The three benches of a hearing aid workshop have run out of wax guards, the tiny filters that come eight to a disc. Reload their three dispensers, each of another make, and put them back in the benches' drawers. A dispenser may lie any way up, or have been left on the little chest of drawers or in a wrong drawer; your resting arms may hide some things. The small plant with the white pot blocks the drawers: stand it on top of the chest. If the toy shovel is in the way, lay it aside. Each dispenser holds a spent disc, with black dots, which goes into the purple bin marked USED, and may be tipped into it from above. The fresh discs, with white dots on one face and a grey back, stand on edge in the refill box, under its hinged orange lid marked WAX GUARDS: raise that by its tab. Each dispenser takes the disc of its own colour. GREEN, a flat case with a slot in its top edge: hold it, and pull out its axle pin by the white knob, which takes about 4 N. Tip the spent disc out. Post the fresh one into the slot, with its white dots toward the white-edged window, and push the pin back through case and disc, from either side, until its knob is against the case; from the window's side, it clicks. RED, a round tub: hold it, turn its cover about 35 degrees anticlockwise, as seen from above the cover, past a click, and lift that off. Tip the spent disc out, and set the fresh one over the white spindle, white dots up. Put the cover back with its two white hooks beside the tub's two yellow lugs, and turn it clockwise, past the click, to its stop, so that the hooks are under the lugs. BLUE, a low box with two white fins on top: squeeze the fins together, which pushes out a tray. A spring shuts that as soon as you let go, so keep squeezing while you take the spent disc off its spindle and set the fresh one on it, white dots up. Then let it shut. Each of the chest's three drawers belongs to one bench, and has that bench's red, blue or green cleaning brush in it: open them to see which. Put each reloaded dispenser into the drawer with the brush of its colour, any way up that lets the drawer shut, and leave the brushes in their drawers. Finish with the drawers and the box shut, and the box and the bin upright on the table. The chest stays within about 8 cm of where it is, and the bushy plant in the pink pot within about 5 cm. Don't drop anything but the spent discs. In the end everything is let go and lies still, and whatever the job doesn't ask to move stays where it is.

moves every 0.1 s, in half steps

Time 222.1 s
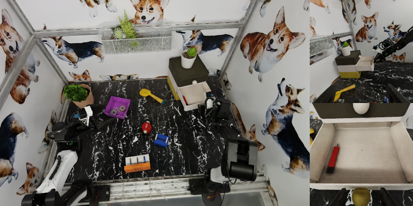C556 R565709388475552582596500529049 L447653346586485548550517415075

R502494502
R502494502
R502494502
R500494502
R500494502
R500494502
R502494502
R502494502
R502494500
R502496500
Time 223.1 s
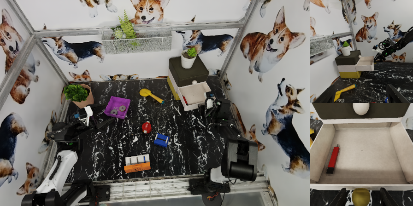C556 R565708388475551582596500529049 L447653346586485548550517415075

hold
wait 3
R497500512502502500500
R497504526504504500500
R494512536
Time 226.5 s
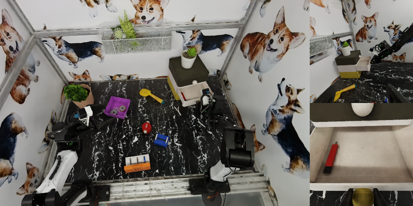C556 R562712397475551583596500529029 L447653346586485548550517415075

R506522450486496497490
R513518433484496497490
R514516417482496495490
R515510425484498497490
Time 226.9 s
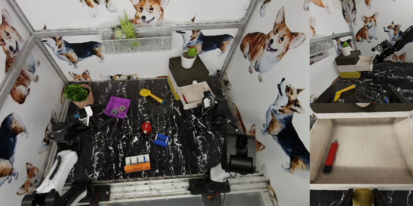C556 R564712390476554580596499529029 L447653346586485548550517415075

R515504439488500497490
R508504458492500500490
R505504470
R503502478
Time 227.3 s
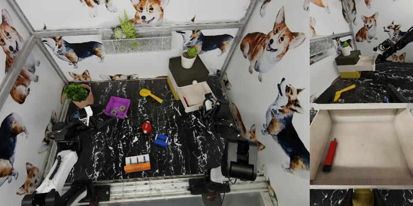C556 R565712386477557578596499529029 L447653346586485548550517415075

R501502482
R501502482
R501502482
R501502484
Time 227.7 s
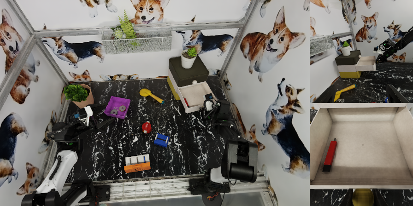C556 R565712385477558578596499529029 L447653346586485548550517415075

R498502490
R498502496
R496502498
R496502498
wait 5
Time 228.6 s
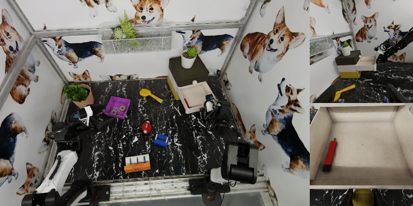C556 R566712384477558578596499529029 L447653346586485548550517415075

R494512492494498502522 L478500509500492500500
R493522484488498503522 L455500518500484500500
R497482482492498502516 L439500523500478500500
R504430490502500500500 L439500523500478500500
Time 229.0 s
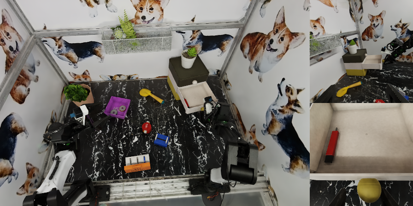C556 R564716379475564573595504530050 L440653348582485556558517420075

R508398496506502498500 L461500514500486500500
R512384505508506498500 L482500507500494500500
R494422490494512504500 L496500502
R477466473480516509500
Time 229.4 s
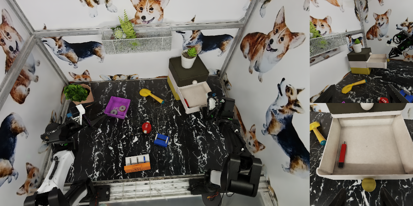C556 R565702378475561575596503529050 L437653349579485559561517423075

R450500454465524514500
R430510447459530516500
R416520448455536512500
R416526454452542508500
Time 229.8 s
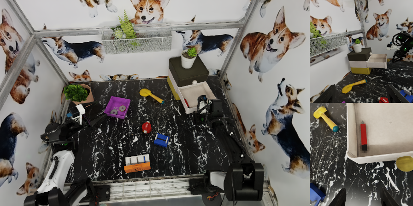C556 R551705368474575561596516522050 L437653350579485559561517423075

R412528464456546502493
R407526472460548496493
R403524478468548491500
R401516484475546487500
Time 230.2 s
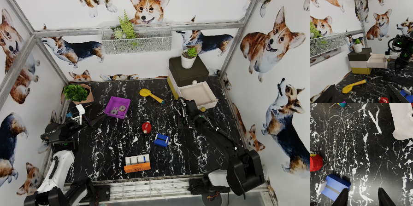C556 R528712357480589541598519505044 L437653350579485559561517423075

R396510493485544481500
R394510501489542479500
R389514509495540476500
R391516513499536472500
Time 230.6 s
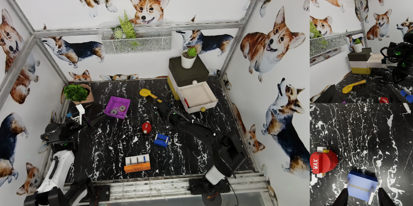C556 R506715353493595532599510493044 L437653350579485559561517423075

R385518521507532472493
R379518529511526474493
R396516533515520481495
R416512534515516485500
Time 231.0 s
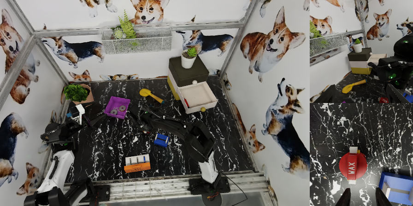C556 R484719355502595532599502487036 L437653350579485559561517423075

R463504528515514489500
R491498524512510491500
R507498518510508490500
R505498520510506492500
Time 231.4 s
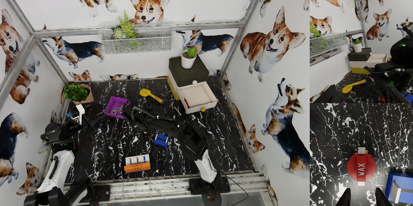C556 R481720355506594532599499484036 L437653350579485559561517423075

R501498522512506493500
R499498522512504495500
R497498520510504494500
R499502512506502496500
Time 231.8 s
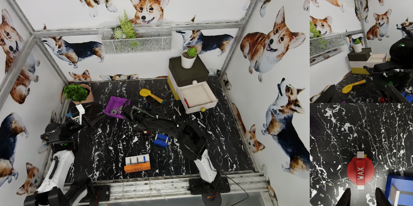C556 R481719358508593536598498482036 L437653350579485559561517423075

R498502506
hold
hold
hold
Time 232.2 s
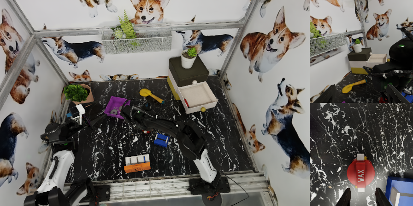C556 R481719358509592537598497482036 L437653350579485559561517423075

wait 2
R493518514502498502500
R487534525506498506500
R495550528504500502500
R509562524500500496500
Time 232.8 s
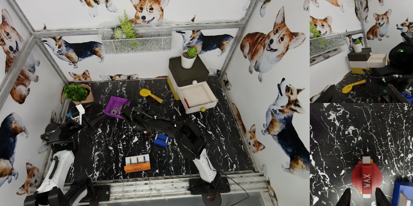C556 R479723360507592539598500482036 L437653350579485559561517423075

R511544519
R513524515
R510508510
R508504506
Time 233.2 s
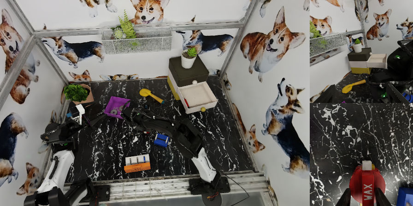C556 R479727361508592539598499481036 L437653350579485559561517423075

R510504504
R510504504
R510504504498498498471
R508500504500500500470
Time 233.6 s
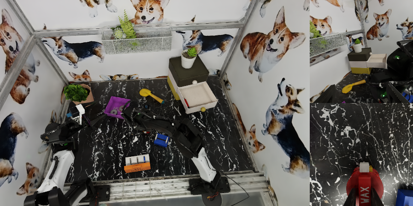C556 R480728362509592538598498482018 L437653350579485559561517423075

R504500502500500500486
R502500498500500500492
R502500498500500500492
R502500498500500500492
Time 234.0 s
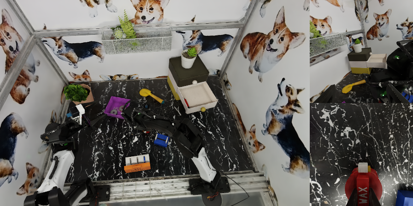C556 R480728362509592539598498482016 L437653350579485559561517423075

hold
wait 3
R508458494
R516414491498502500490
R531384489500506500490
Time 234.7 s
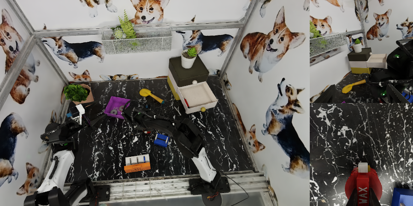C556 R481727361510592538598496482016 L437653350579485559561517423075

R540358490504510504490
R565356485506514506490
R587364478504518504490
R599370478502520504490
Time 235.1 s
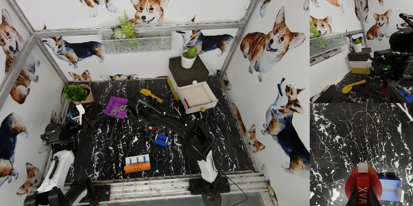C556 R492708360512592537597496477016 L437653350579485559561517423075

R601374480502522502490
R603380483502522502490
R603378485504522504490
R606378493506524508490
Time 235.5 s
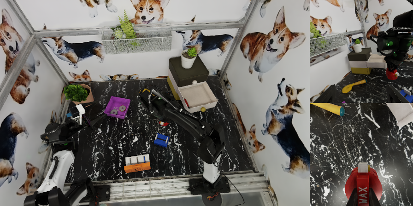C556 R508693359518592535594495466016 L437653350579485559561517423075

R610378499508524510490
R608396513506524510490
R603414525504524508490
R598430542506524510490
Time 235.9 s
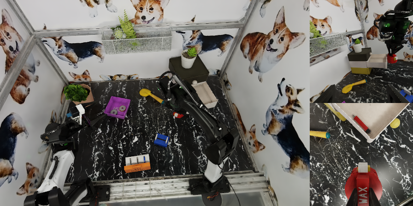C556 R525681363521592534588498453016 L437653350579485559561517423075

R596438556507524512490
R595456574509524512490
R590474588511524513490
R584500598510524510490
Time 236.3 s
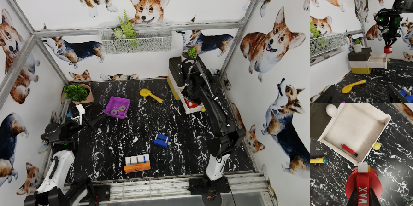C556 R547673376525591534576503435016 L437653350579485559561517423075

R577516606510524508490
R567528611510522508490
R563538611510522508490
R549532612514518509490
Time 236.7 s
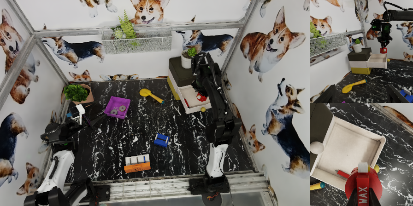C556 R562681391530591528565503424016 L437653350579485559561517423075

R537522614522514509490
R517516577518508507490
R502518538510502506490
R491506516506500506490
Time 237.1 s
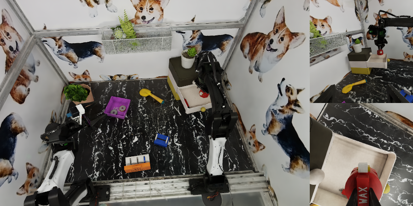C556 R567688400531591528560504420016 L437653350579485559561517423075

R487498511508498506490
R489482514512498507490
R489482514512498507490
R489474512512498507490
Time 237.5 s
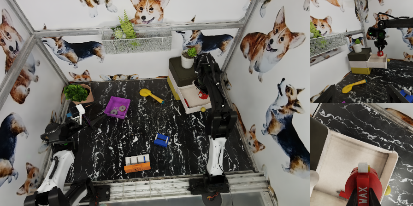C556 R567691401530591527561503420016 L437653350579485559561517423075

R489472512512498507490
R492472510512498505490
R494474508510500502490
R496478506508500502490
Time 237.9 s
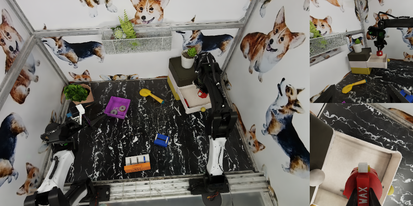C556 R566689402529591530561507421016 L437653350579485559561517423075

R496480502506500500490
R498488498
R498496496
hold
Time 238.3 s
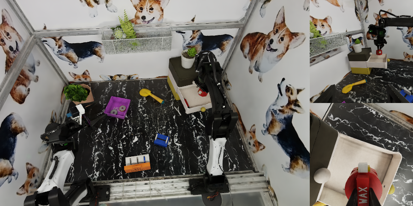C556 R566687402528590532561509421016 L437653350579485559561517423075

hold
R502504498
R502504498
R502504498
R502502498
R502502498
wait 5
R500520506
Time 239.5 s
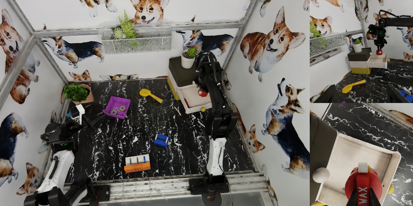C556 R566687402528591531561508421016 L437653350579485559561517423075

R498538510498500502490
R496566508490500502490
R496580508488500501490
R493580512490500502490
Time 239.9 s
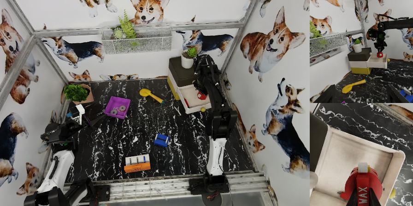C556 R566695401529592526561504421016 L437653350579485559561517423075

R493582512490500502490
R496568508492500502490
R496564504492500502490
R498552502492500502490
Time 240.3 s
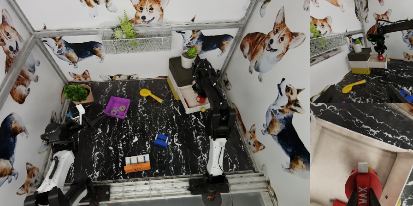C556 R566703401529593523561500421016 L437653350579485559561517423075

R496538502494500502490
R496526506
R496526504
R496526502
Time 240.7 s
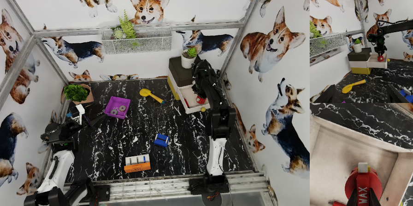C556 R566704401529593523561500421016 L437653350579485559561517423075

R496526502
R496526502
R498524500
R498520500
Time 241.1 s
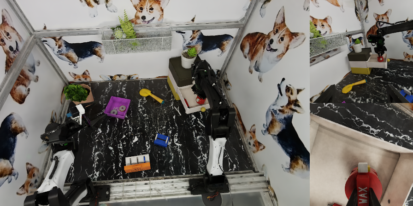C556 R566705401529593522561500421016 L437653350579485559561517423075

R498514500
R498506500
hold
hold
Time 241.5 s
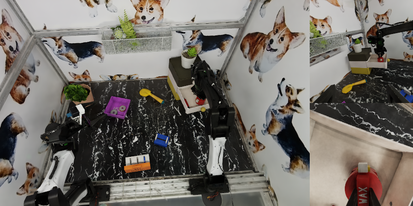C556 R566707401528594521561499421016 L437653350579485559561517423075

hold
hold
R503500488496502500514
R503502478490502498514
R495466486498496498512
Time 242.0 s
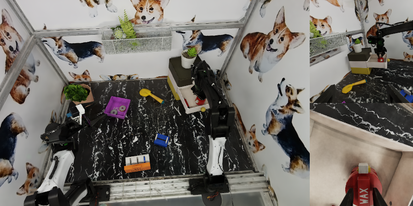C556 R566707401528594520560499420028 L437653350579485559561517423075

R486430495506490498500
R487400511520478499500
R489388520532464497500
R494410496530442491507
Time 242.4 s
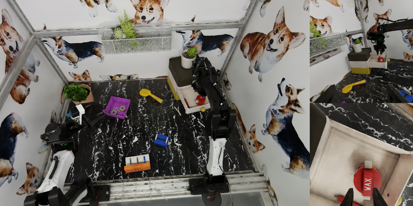C556 R564698402527592529567504426030 L437653350579485559561517423075

R495422482533426489507
R493444476533410485500
R495458488537402486500
R494470490541398484508
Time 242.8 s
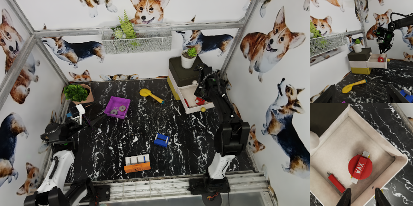C556 R564695394517589543588506452035 L437653350579485559561517423075

R489472487545394484508
R487474483549392484511
R485474481553394486507
R491494486553408486500
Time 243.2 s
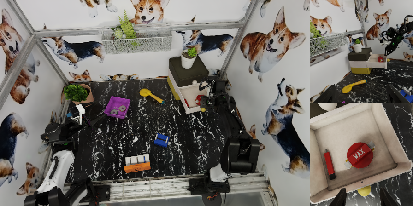C556 R567699385498582557600506496049 L437653350579485559561517423075

R493514488549420488500
R486538501538442492500
R481550513530460497500
R476522537536474500500
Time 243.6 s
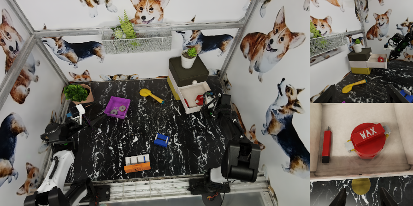C556 R567712380482576563597503524049 L437653350579485559561517423075

R481498557542484502500
R476478581550490506500
R474468595554492508500
R467462603556494510500
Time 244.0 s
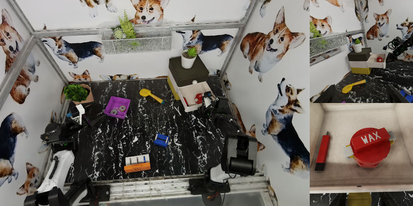C556 R565716388479565573596501527049 L437653350579485559561517423075

R465454607559496513500
R465438609563496513500
R467426609567498513500
R467436601559498513500
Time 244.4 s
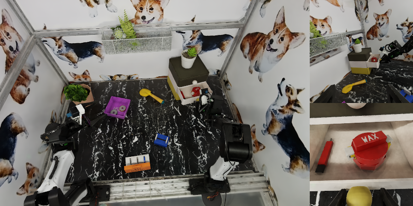C556 R561716402476548584596501527049 L437653350579485559561517423075

R468446593554496512500
R470454583542496510500
R475456575534498508500
R477454567528498505500
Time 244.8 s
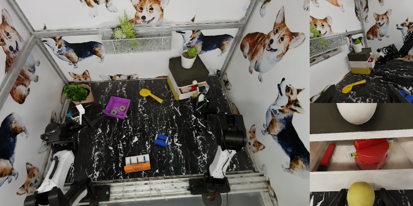C556 R558718412474537589596502527049 L437653350579485559561517423075

R477454565522498503500
R477450563522498501500
R477450561520496499500
R482454545518496499500
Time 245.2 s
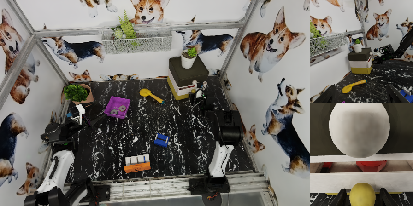C556 R555716419473533590596502528049 L437653350579485559561517423075

R489462530516498499500
R491468518512498501500
R491472516512498501500
R491472516512498501500
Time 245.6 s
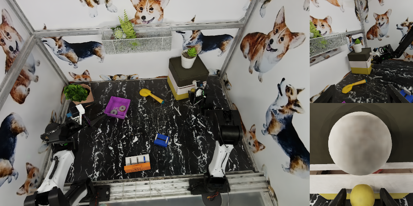C556 R555715421473532591596502528049 L437653350579485559561517423075

R491472516512498499500
R493472514512498499500
R494474510510498498500
R498482506508498500500
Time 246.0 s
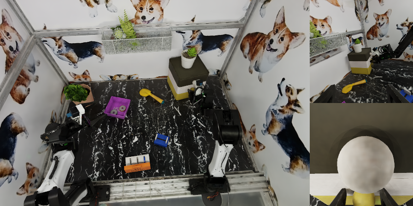C556 R554713422472529592596501529049 L437653350579485559561517423075

R500490504
R500492504
R500492502
R500492502
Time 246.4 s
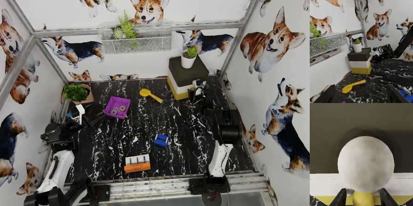C556 R554713423472528592596500529049 L437653350579485559561517423075

R498492502
R498492502
R500492502
R500492502
R498494502
R500494500
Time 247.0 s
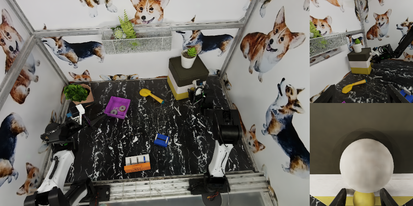C556 R554712423472527592596500529049 L437653350579485559561517423075

R500496500
hold
R503496484
R506494466502498498500
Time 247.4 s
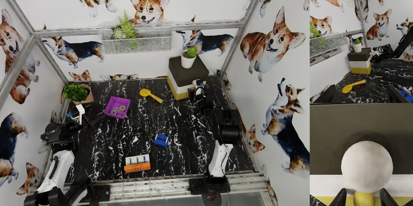C556 R554712423471526592595500530049 L437653350579485559561517423075

R515504443496500500500
R520516421488502499500
R521504429482504499500
R522488447482504499500
